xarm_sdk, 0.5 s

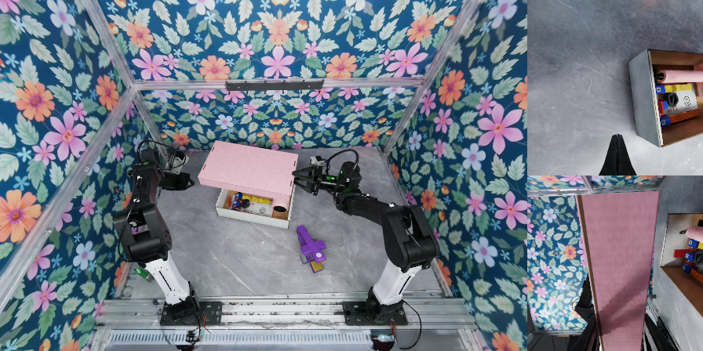R 401 -55 237, 22 98 0, -1 0 -100, 40. L 440 356 150, 44 -47 -77, -30 -88 36, 0. Camera -107 50 910, 61 1 -79, 0 -100 -2
right.set_servo_cartesian([401.0, -55.4, 237.4, -90.1, 0.6, -12.6])
right.set_gripper_position(355)
left.set_servo_cartesian([440.0, 355.9, 149.5, 154.6, -31.9, -4.7])
left.set_gripper_position(0)

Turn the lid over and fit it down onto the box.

right.set_servo_cartesian([392.2, -51.1, 193.8, -95.6, -5.3, -11.3])
right.set_gripper_position(302)
